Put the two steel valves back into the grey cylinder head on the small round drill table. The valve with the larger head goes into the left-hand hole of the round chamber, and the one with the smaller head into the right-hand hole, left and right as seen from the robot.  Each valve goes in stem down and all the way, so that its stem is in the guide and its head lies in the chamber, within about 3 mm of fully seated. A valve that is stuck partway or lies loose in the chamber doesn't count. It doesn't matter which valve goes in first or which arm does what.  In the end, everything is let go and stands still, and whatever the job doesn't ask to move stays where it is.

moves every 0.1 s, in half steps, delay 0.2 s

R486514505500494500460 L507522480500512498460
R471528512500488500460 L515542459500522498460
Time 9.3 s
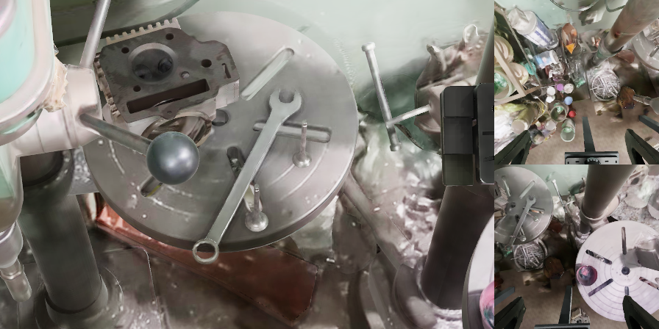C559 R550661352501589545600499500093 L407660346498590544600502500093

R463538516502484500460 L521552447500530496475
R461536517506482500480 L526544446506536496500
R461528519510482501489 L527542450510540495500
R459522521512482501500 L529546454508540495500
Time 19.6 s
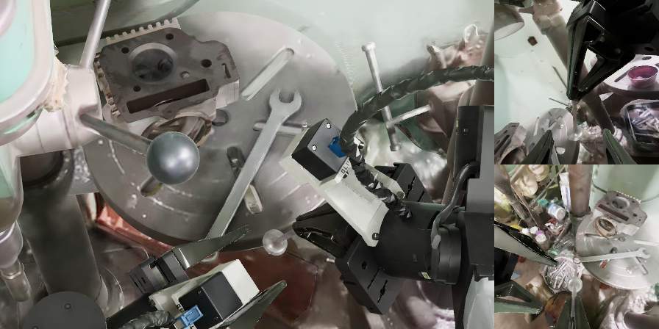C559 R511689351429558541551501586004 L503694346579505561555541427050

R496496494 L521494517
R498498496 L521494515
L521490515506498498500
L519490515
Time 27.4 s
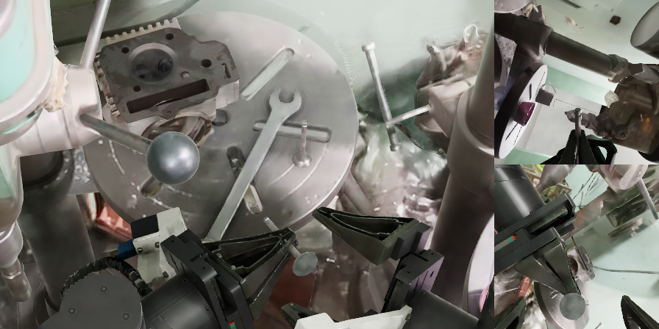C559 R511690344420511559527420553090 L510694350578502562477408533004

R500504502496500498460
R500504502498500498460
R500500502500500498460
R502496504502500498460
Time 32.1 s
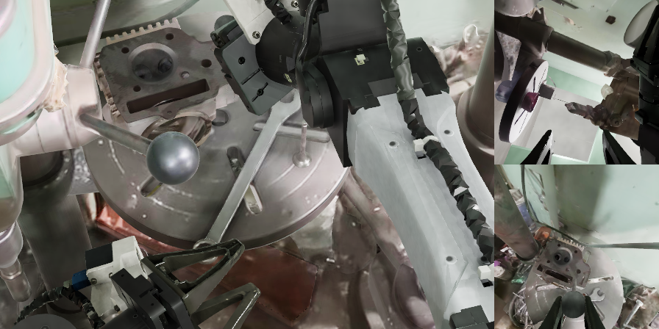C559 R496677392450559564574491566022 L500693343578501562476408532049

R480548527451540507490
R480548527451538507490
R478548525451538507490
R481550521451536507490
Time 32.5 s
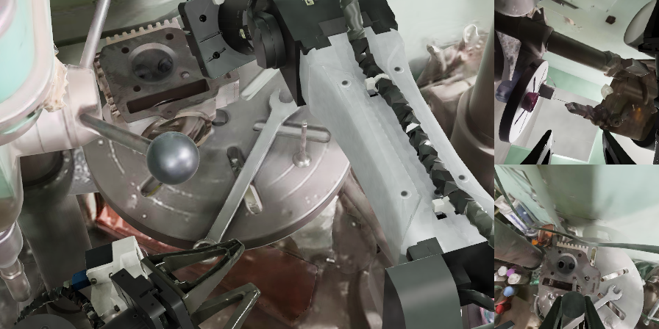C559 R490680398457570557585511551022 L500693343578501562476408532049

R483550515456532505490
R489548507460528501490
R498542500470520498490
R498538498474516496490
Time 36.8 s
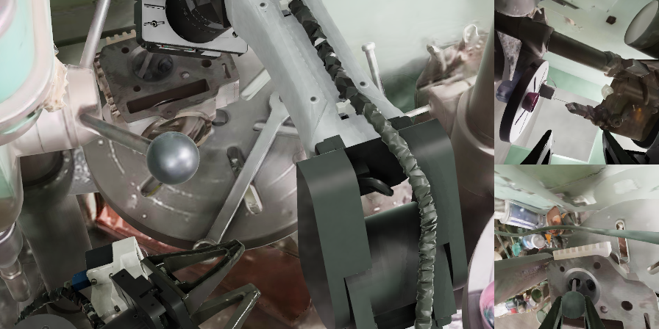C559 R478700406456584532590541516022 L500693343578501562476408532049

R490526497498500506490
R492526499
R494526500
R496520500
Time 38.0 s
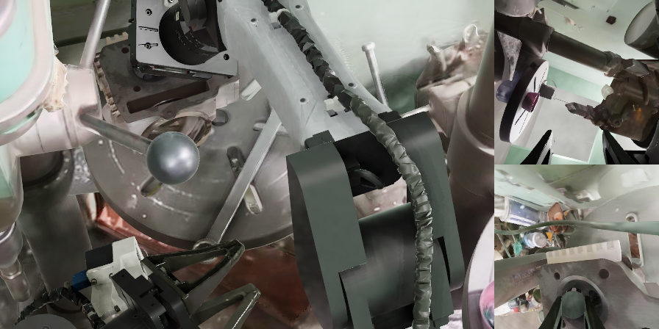C559 R476707405453583530589544515021 L500693343578501562476408532049

hold
hold
hold
hold
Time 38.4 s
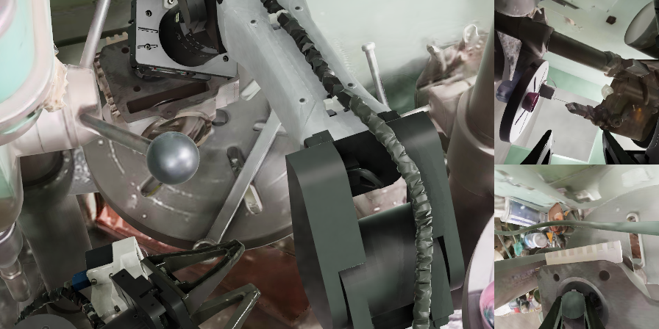C559 R476707405453583530588544515021 L500693343578501562476408532049

R502498498500500500514
R502498498500500500513
R500498498500500500511
R503502492
R503500492
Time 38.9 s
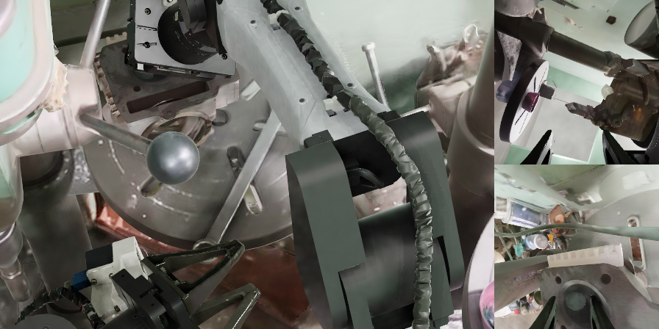C559 R475707406453582531588545516033 L500693343578501562476408532049

R503500492
R503500492
R503500492
R517476485498502494500
R530452476501502492500
R539448450507506484500
R540450433513506481500
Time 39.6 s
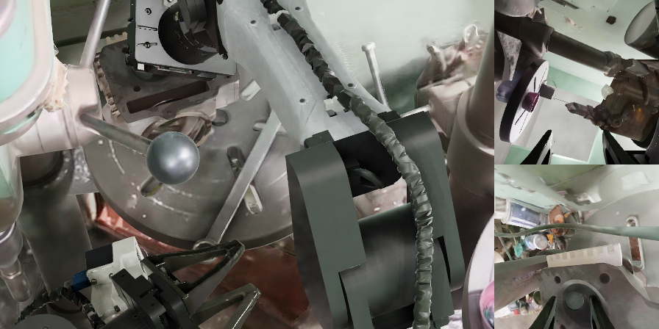C559 R475707406453583531588544515033 L500693343578501562476408532049

R532460442515506483500
R527464456523506481500
R524466464529506480500
R520470477527506484500
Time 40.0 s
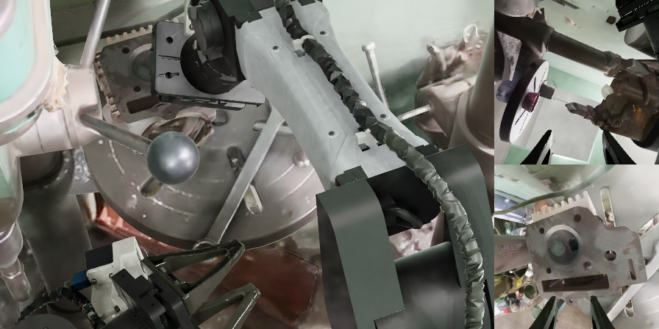C559 R484702393465588532594534511033 L500693343578501562476408532049

R529462490533508484500
R538460498539508483500
R556478498525514480500
R563482510515516481500
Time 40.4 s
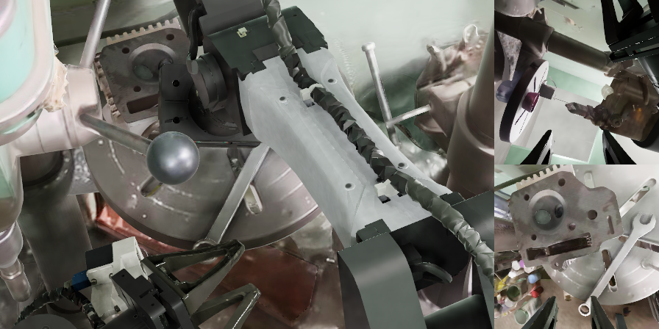C559 R490702383476589538597521510033 L500693343578501562476408532049

R564492530505518482500
R564506528497518484500
R558510528495516488500
R532508530499510492500
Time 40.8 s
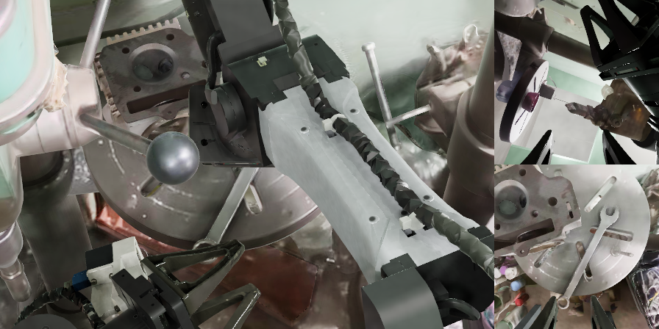C559 R500702380489590542599510503033 L500693343578501562476408532049

R524510528498508494500
R520510529498506494500
R522506532498508496500
R520506531500508496500
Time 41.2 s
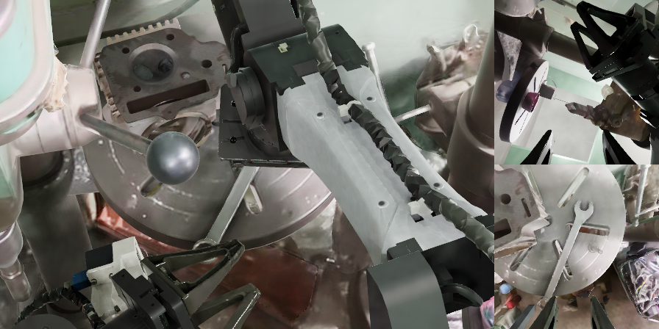C559 R506704380497592538600505497033 L500693343578501562476408532049

R516506529500506496500
R512506529
R512504531502504498500
R514504531502506498500
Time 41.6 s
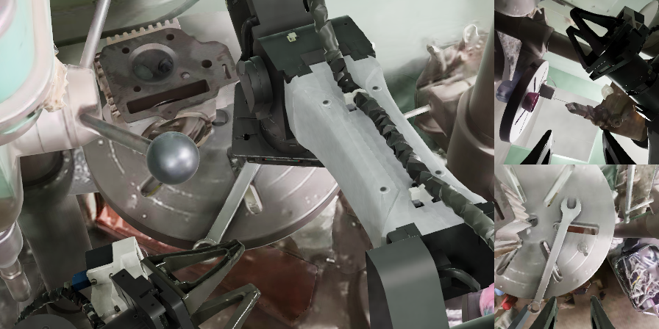C559 R510706381501594534600501493033 L500693343578501562476408532049

R510502531
R504500530
R500498528
R498498528
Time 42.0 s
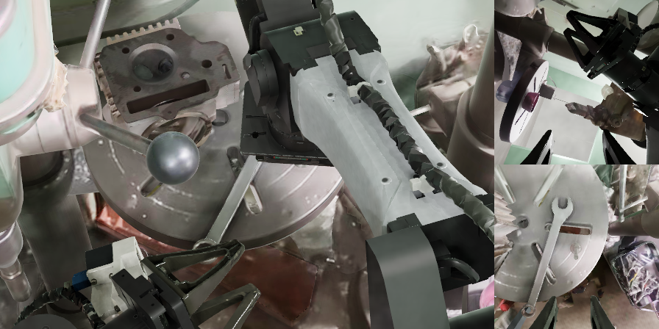C559 R513707381503594533600500491033 L500693343578501562476408532049

R498498528
R496498528
R496498526
R497496520
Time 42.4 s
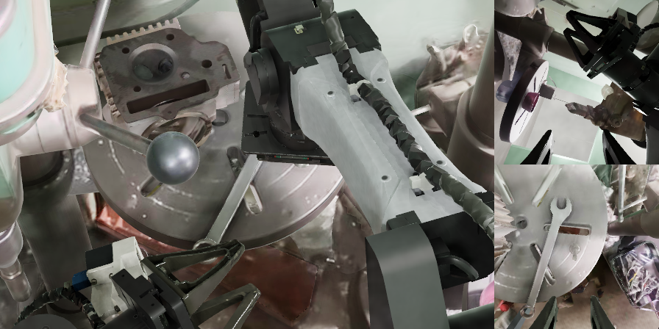C559 R513708382503595532600499491033 L500693343578501562476408532049

R497496514
R499496508
R500498504
hold
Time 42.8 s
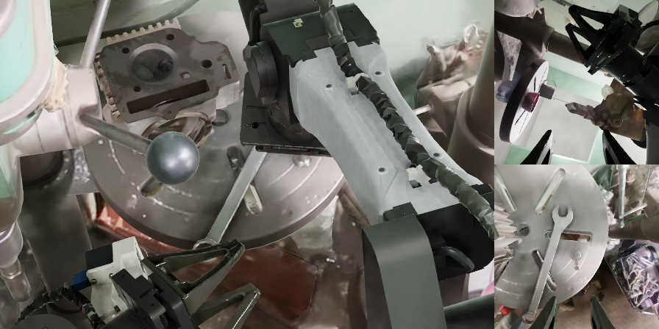C559 R513708384503594534600500491033 L500693343578501562476408532049

hold
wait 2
R501512510498500500493
R503522518498500500493
R505528522
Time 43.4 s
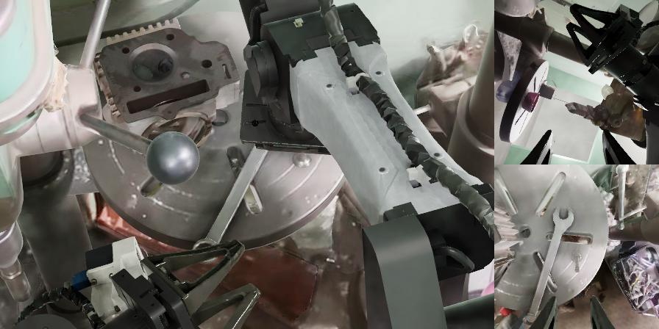C559 R513707385503594535600500490032 L500693343578501562476408532049

R505528518
R501520516
R499514516
R497512514
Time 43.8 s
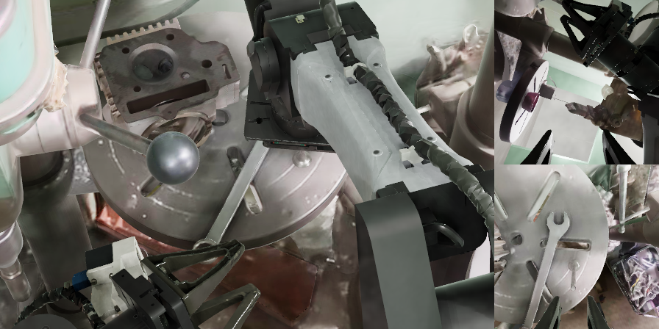C559 R514712388504594534599500489027 L500693343578501562476408532049

R497512514
R499514514
R497512510
R498508506
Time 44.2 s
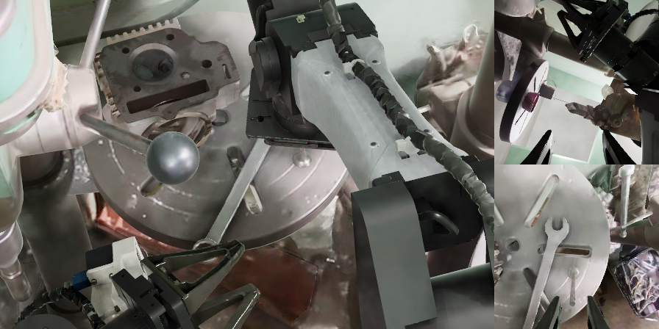C559 R514714390504594534599500489027 L500693343578501562476408532049

R496504502
R496502502
R496502500
R496502500
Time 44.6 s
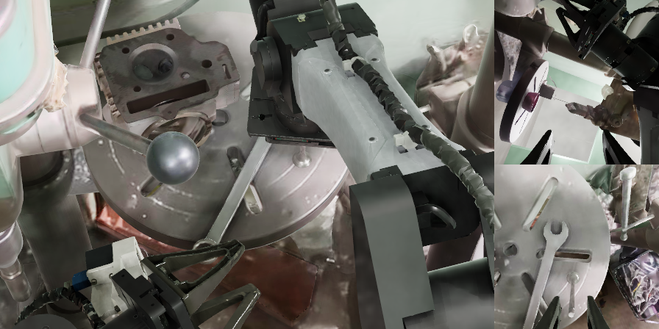C559 R514715391504594535599500489027 L500693343578501562476408532049

R496502500
R496502500
hold
hold
hold
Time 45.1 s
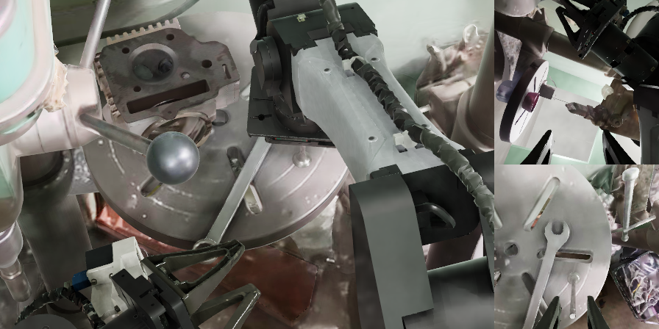C559 R514715391504594534600500490027 L500693343578501562476408532049

hold
hold
R500500500500500500474
R500500500500500500474
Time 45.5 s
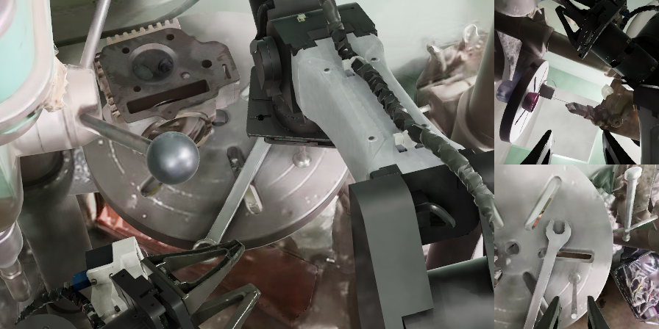C559 R514715391503594534600500490027 L500693343578501562476408532049

R500500498500500500490
hold
hold
hold
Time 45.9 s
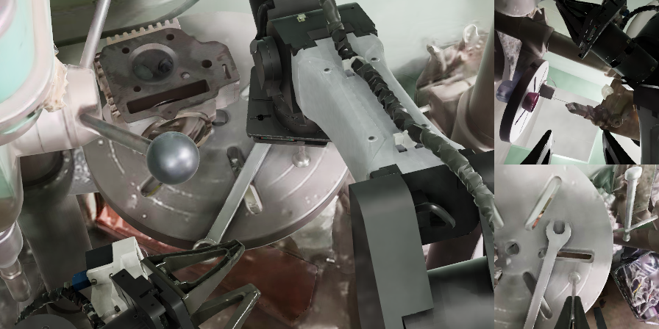C559 R514715391503594534600500490004 L500693343578501562476408532049

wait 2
R498480494507504509497
R497458490515508517497
R494444474524514528497 L497498512500492500500
R489430459532520536497 L496496524502484498500
R481422457537522543497 L494492534502478498500
R477420460541524547497 L493488542504474496500
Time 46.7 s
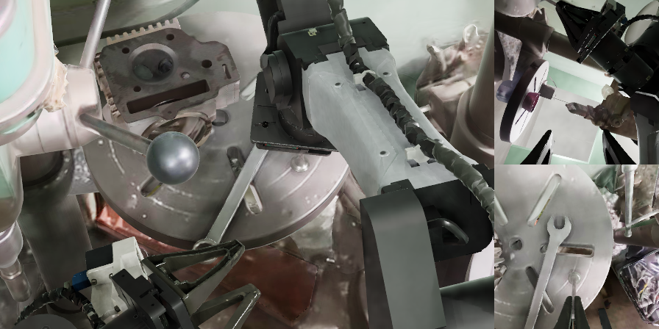C559 R514714389499593536599505489004 L500693343578501562476408532049

R476430468541524549497 L495476546507472492500
R476438472541524549497 L495476546507470492500
R475442476541522549497 L493474546507470490500
R477440478541522549497 L491470546509470491500
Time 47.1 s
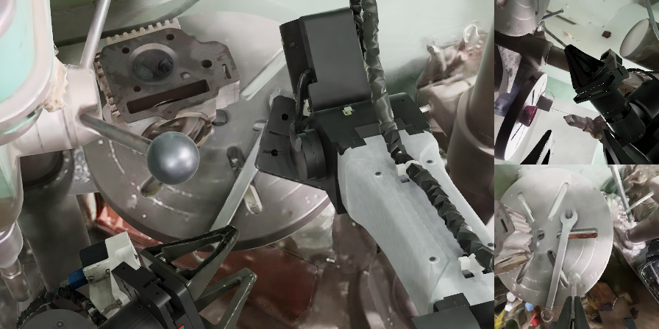C559 R513706379488585551595525481004 L499695347572503569474408530049

R477438480543520551497 L491468546509468491500
R477436482545520551497 L491468546509470491500
R477438482545518551497 L494472534507476490500
R475436482545518551497 L493476522507484492500
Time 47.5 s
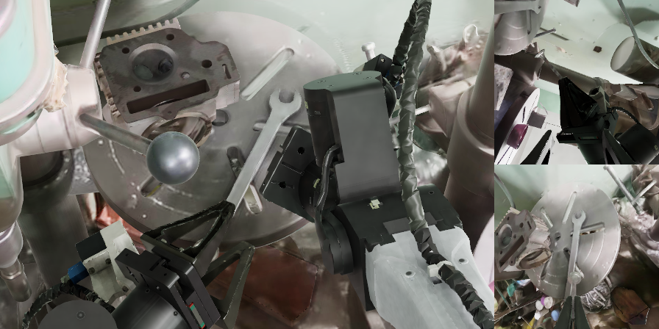C559 R512702373478573565585547477004 L499694353562501578470408526049

R475434482545518553497 L495480512506490494500
R477432482545518553497 L499480508506494494500
R481432481547518553497 L502480506504496494500
R485432481547520551497 L502480504504498494500
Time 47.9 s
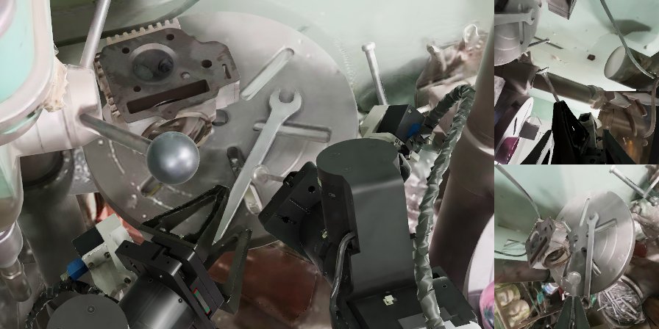C559 R509698366470553579569569480004 L498693357555500583466408522049

R493438491538516539497 L513480521504498494500
R498440502528512528497 L520484531
R501446508521510519497 L525490540
R502460504515506513497 L518500533
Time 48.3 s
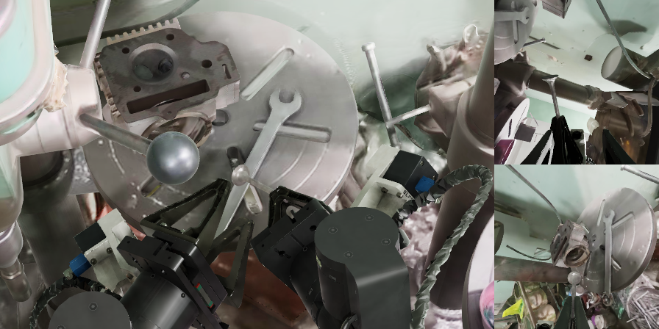C559 R507695362467535587554583487004 L499691358554497584464409520049

R502470502511504509497 L510506531
R500474500512504507497 L508510527
R500480498510504505497 L509512523496502506500
R500490498506502502497 L509514521496502506500
